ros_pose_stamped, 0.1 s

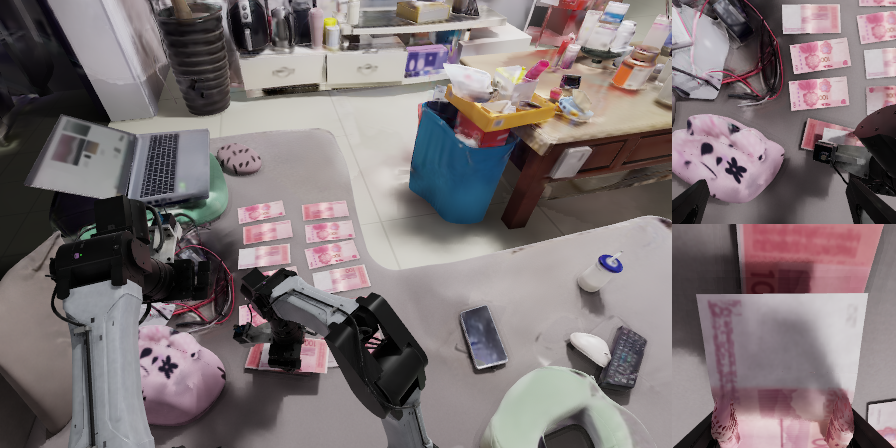R 250 53 59, -1 -1 -100, 99 -13 -1, 76. L 273 229 300, 45 1 -89, 4 -100 1, 95. Camera -103 -42 831, 70 -2 -72, -6 -100 -2
right_pose: {position: {x: 0.2501, y: 0.0533, z: 0.0593}, orientation: {x: -0.752, y: -0.659, z: 0.006, w: 0.001}}
right_gripper: {position: 0.0760}
left_pose: {position: {x: 0.2734, y: 0.2287, z: 0.2996}, orientation: {x: 0.972, y: 0.019, z: 0.233, w: 0.002}}
left_gripper: {position: 0.0946}

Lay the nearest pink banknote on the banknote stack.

right_pose: {position: {x: 0.2602, y: 0.0722, z: 0.0598}, orientation: {x: -0.767, y: -0.642, z: 0.007, w: 0.001}}
right_gripper: {position: 0.0724}
left_pose: {position: {x: 0.2734, y: 0.2287, z: 0.2997}, orientation: {x: 0.972, y: 0.019, z: 0.233, w: 0.002}}
